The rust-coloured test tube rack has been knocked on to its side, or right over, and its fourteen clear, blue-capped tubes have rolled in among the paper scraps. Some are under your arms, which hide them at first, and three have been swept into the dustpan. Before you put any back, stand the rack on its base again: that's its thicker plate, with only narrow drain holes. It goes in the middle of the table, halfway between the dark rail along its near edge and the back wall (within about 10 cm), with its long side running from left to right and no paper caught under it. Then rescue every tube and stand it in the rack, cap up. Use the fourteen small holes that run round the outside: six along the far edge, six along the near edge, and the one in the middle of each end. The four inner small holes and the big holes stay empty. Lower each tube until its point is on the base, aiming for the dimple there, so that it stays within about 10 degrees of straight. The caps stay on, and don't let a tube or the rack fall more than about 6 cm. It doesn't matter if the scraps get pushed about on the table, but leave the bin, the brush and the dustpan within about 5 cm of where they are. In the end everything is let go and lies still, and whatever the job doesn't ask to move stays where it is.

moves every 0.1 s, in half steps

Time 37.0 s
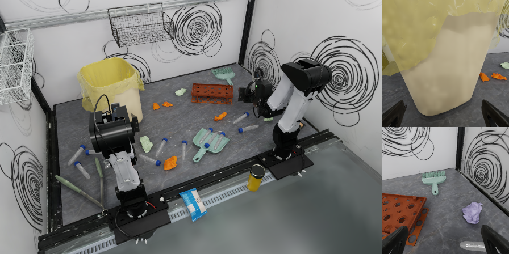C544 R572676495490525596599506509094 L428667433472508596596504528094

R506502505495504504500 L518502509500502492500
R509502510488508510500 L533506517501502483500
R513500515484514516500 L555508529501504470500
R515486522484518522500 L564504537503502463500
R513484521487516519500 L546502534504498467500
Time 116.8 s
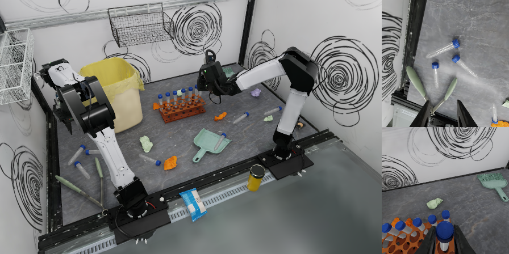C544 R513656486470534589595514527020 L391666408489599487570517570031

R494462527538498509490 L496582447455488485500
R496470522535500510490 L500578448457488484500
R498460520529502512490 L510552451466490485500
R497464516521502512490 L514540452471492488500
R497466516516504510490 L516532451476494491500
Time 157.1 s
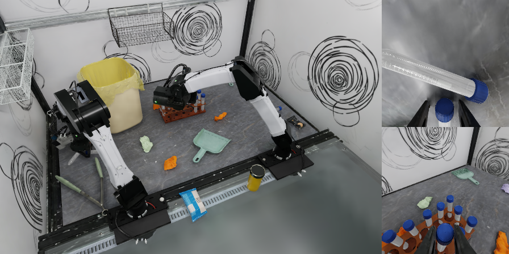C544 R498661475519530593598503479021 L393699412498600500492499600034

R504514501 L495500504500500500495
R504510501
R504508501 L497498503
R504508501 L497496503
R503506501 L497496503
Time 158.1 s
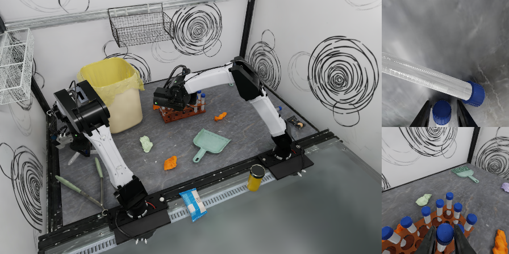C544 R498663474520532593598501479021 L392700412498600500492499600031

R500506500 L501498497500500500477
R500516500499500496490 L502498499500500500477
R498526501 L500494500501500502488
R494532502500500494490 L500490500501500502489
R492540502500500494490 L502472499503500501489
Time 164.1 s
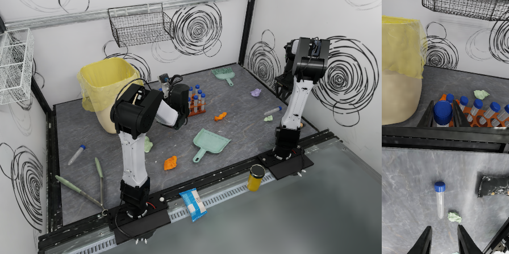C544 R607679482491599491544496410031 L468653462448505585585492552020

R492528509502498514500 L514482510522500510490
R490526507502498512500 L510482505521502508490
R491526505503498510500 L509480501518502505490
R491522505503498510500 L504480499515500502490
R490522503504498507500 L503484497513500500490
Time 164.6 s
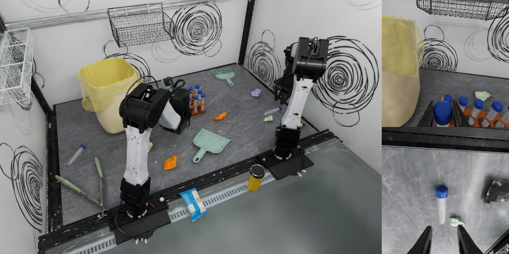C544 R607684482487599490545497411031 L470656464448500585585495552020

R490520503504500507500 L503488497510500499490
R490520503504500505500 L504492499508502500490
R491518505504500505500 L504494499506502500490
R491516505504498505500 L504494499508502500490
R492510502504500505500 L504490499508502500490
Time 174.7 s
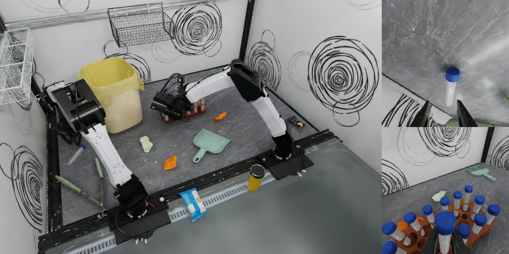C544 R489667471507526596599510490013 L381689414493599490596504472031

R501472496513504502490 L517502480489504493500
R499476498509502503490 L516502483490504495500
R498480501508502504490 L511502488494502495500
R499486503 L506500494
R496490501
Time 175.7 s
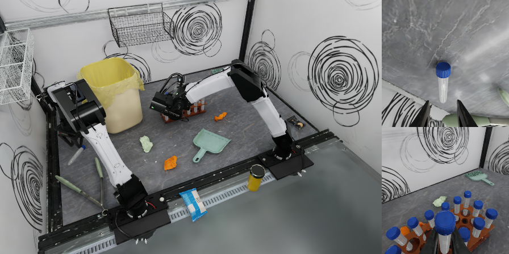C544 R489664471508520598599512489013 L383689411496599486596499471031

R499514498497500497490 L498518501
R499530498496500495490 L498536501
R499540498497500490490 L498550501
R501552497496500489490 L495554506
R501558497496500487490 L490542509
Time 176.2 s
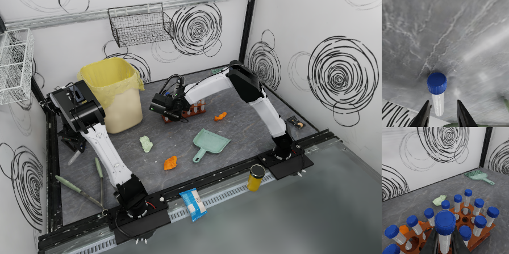C544 R489666471509520598599510489013 L384696410498599484596497471031

R501558497496500489490 L489530512506500505500
R499562496496500489490 L489516512506500505500
R497568497497500490490 L492508509
R497572497497500490490 L494506506503500503494
R497570499498500492490 L495504504503500501494
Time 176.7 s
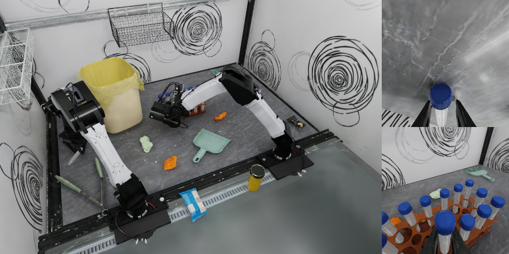C544 R488676471510521597599504489013 L383699411497599485596499471027

R497560499498500494490 L497504503503500501494
R499552498498500494490 L497504503
R501540497 L497504503501500502482
R501532497 L499502503501500502483
R501524497497500497518 L498496501500500500493
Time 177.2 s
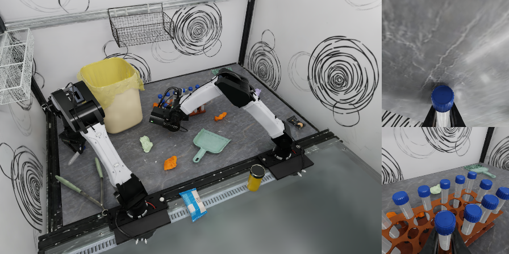C544 R488680471510521597599503489014 L383699411496599485596499470013

R501522497497500499518 L500492500500500500494
R501524497497500497514 L500472500500500500494
R503526497 L500452500500500500494
R502516480 L499424496506500506490
R499504463 L498402492514502512490
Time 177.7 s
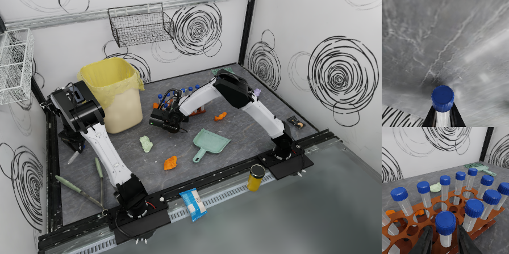C544 R487682470510521597599503489029 L383696411496599485595499470013

R500476458 L504400480529506520490
R506456465 L509406470539512525490
R516438478498502494500 L513428467548516525490
R521424487500502492500 L503442476554518525490
R521414485498500492500 L509450495557520522490
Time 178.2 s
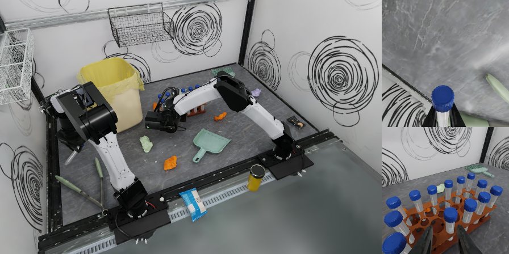C544 R485675464509522597599504490029 L390685401486599505593515465013

R518402478498496494500 L520450511561522521490
R527402473492488496500 L538446534563524520490
R535406470489482499500 L551440549565524520490
R533432479489484499500 L532446549551518516490
R526456490487484500500 L530446562546514513490
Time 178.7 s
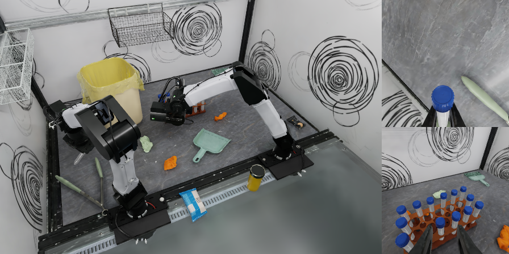C544 R490661459503523597600502496029 L400680401482592534587531462013

R526484496484484497500 L536448575545512511490
R535494498483482493500 L554450579547510509490
R523486499485484498500 L539450563540504506490
R522478504486484502500 L533448567537498505490
R527480506486482502500 L537450572537496503490
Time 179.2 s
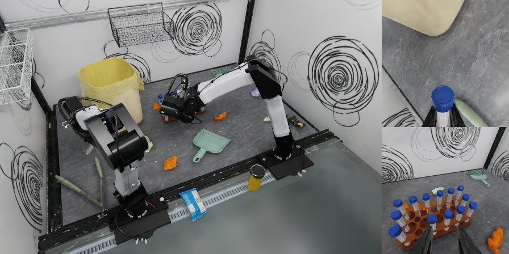C544 R496660458496529596600497505029 L410677411484585550583539461013

R538488509485480500500 L550450579538496501490
R528486510486484502500 L535452565534494502490
R524484511487482504500 L530448564536490501490
R526488511487480504500 L535450566535488499490
R540494513488478502500 L546448574537488499490
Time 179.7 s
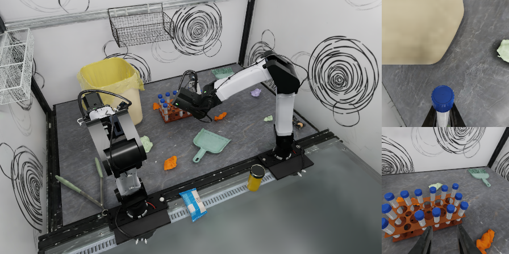C544 R505660459489535593599495514029 L423676421487580559584540464013

R526488511489482505500 L532448563534488500490
R523486512489480505500 L528444563535486499490
R524490511489476505500 L535442566537484499490
R538496513489474504500 L548440573539486496490
R526490509491478505500 L534442563537486497490
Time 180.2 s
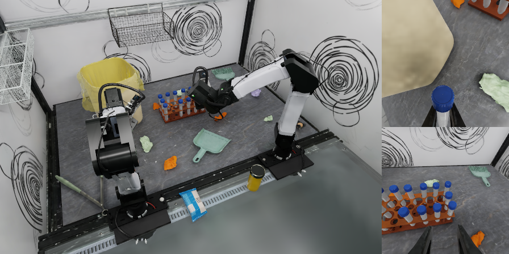C544 R514660462482540590597494522029 L435673430489574567585542468013

R519488509492476507505 L530440562537484493490
R519492509494474506505 L535440566537482491490
R533498511491472505500 L550440572538484488490
R522490510494476506500 L539444563535486491490
R517488507494474508500 L535432566538482488490
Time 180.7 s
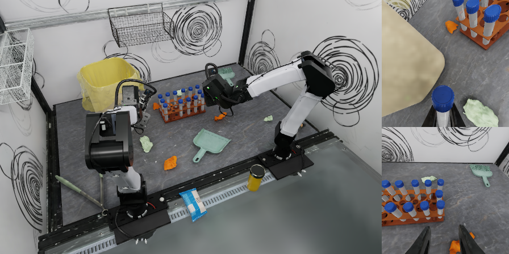C544 R522660465475544586595494531033 L446672438490568573588540474013

R519492507494472508500 L539422572542482487490
R531498507494470506500 L552416578545482484490
R518490505496474508500 L537412572544484486490
R516490503499470509500 L532400576547482483490
R520494504499468509500 L536392581550480478490
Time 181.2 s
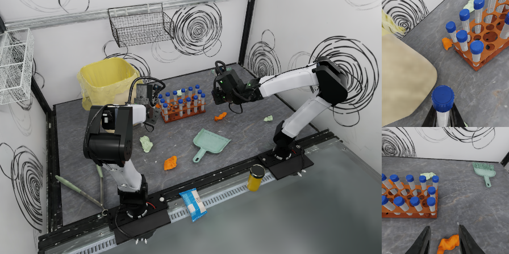C544 R530662468468549581592495540033 L456669445490561578591537483013

R531498505496466508500 L543388585551480476490
R538492509499462509500 L550382587554480473490
R540492506499456509500 L542376587558476469490
R522496497500460506500 L525386572550478474490
R518496492500454506500 L520386565550478474490
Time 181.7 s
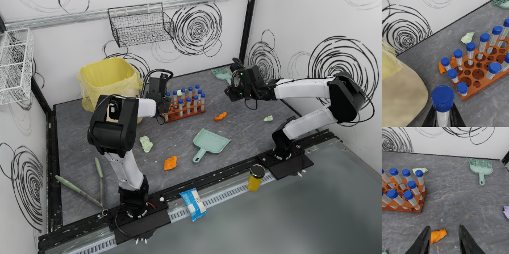C544 R544662473459551576588498548033 L466662456490550586596528495013

R524504490499450504500 L519386561550476474490
R544510493499452504500 L525390559552476473490
R538508486501450504500 L527396554552474471490
R500500475504452505500 L523404545552474471490
R478496469504458505500 L521408540550472472490
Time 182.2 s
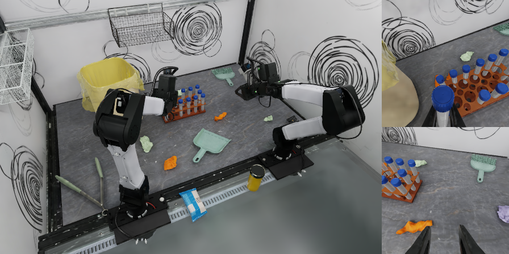C544 R556665476450554568581500559033 L472658463484538591598519509013

R468492470506466506500 L523414535552470471490
R476490478506476506500 L525420532554468471490
R481488485507482508500 L527438525557464468490
R483488486507486508500 L522456518558460465490
R486488490506488506500 L510468513555462468490
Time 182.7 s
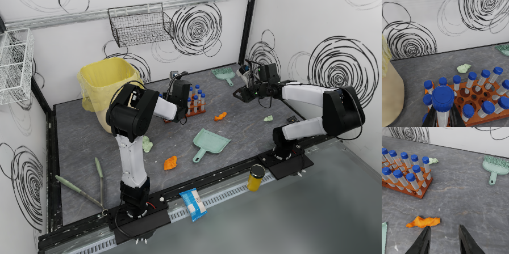C544 R553666473443554562574502567033 L480660466473525593596507526013

R491488497508492506500 L496476508548468472490
R492488502506496505500 L487476504540472475490
R497492503 L486468502535478479490
R499494504 L489466505528484483490
R501496504 L493470504523490487490
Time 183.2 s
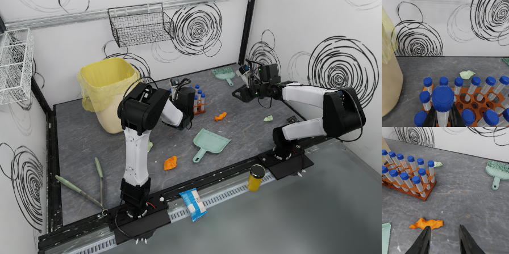C544 R552664472440551561572501569033 L480663467464516592593498537013

L497478503518494490490
L497482505514494491490
L499486504512496492490
L499486504512496492490
L499482504512496492490
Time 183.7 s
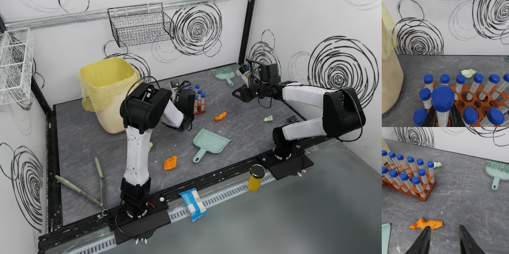C544 R552664472440551562572501569033 L479666467462517591592499538013

L499476504514496491490
L499472504514496491490
L501470504516496491490
L499470504516496491490
L499470504516496491490
L499472504512498492490
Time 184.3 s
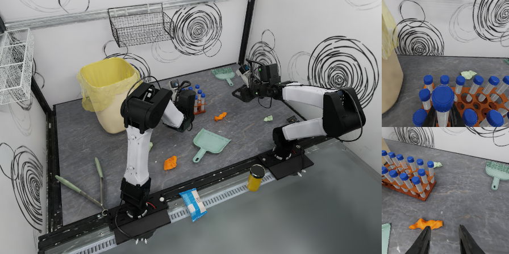C544 R552664472440551562572501569034 L479665467462515591592497539013

L501478504508498493490
L501484504507500496490
L501486502
L501488502
L501494502
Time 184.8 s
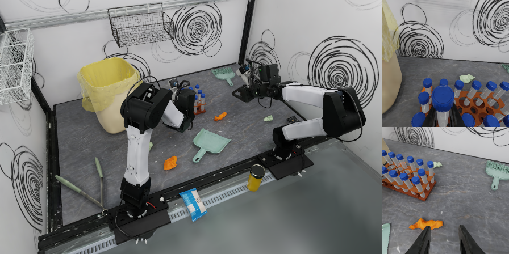C544 R552664472440551562572501569034 L479664467462513591592493540013

L501496502
L501496502
L501496502
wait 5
L503496501
L503496501
L501512502494500502490
L499530504491502505490
L499540503489502505490
L501550502487502506490
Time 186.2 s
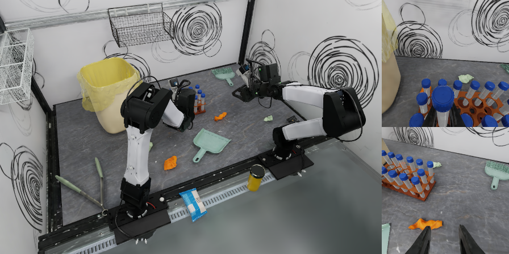C544 R552664472440551562572501569034 L480664468462513592592493539013

L501558502487500506490
L499562503488500508490
L499566503487500506490
L499568503491500505490
L499568503493500504490
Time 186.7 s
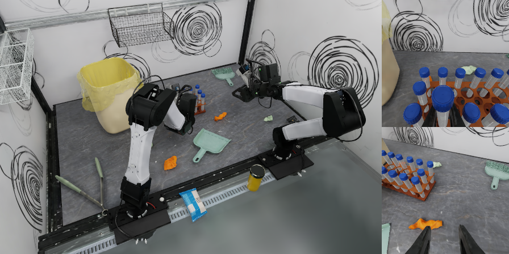C544 R552664472440551562572501569034 L480673468462518591592498538013

L499568503493500504490
L498558501495498504490
L496548499
L496534499
L497524499
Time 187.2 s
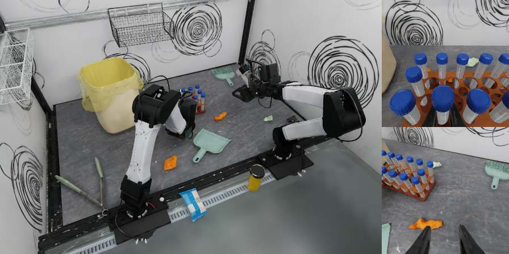C544 R552664472440551562572501569034 L481681468462519591592500538013

L497518499499498503518
L495518497497498503518
L495520497497498503514
L495520497
L502514480
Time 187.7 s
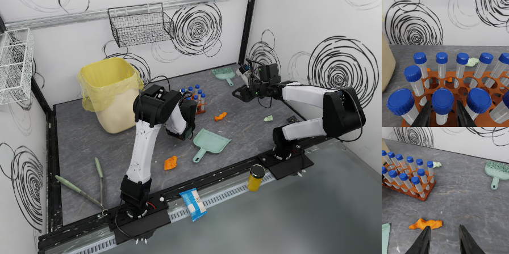C544 R552664472440551562572501569034 L481681469462519591592500538029

L510504463
L510474457
L510448457
L503402468
L497382470
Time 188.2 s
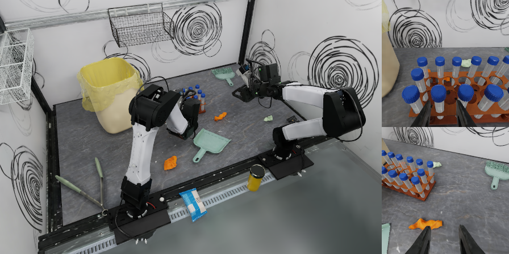C544 R552664472440551562572501569034 L483673464463518591593501538029

L504400446503496497505
L516424424505496494505
L517462428
L504494440497496499500
L489510459498494501500
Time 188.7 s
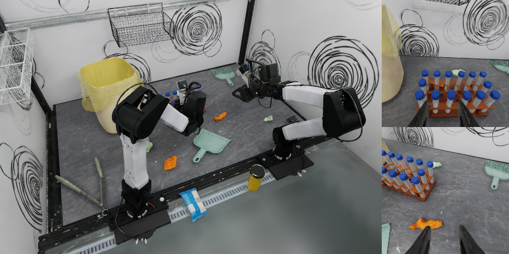C544 R552664472440551562572501569034 L489658454465514592593495536034

L485512467498492501500
L490502469502494499500
L495492470505496496500
L495490470505496496500
L493490477505496494500
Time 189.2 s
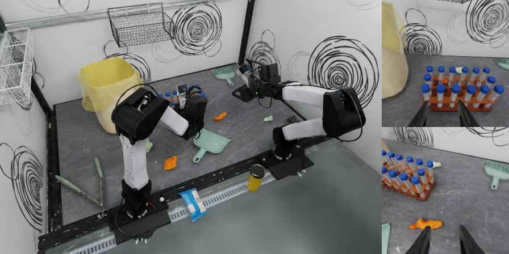C544 R552664472440551562572501569034 L489659451463513592592496538034

L493490483503496495500
L491494486
L490496487
L491498486
L491498486
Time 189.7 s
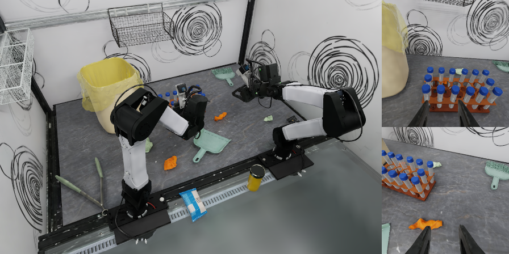C544 R552664472440551562572501569034 L488658450462512592592493539034

L492500488
L496506493
L497508497
L499506498
L499504498
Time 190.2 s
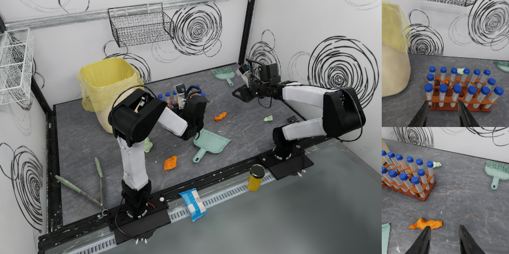C544 R552664472440551562572501569034 L487658449461513591591493540034

hold
hold
hold
hold
hold
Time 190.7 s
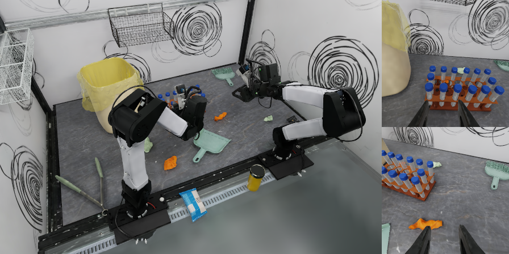C544 R552664472440551562572501569034 L487658449461513591592493540034

hold
hold
hold
hold
hold
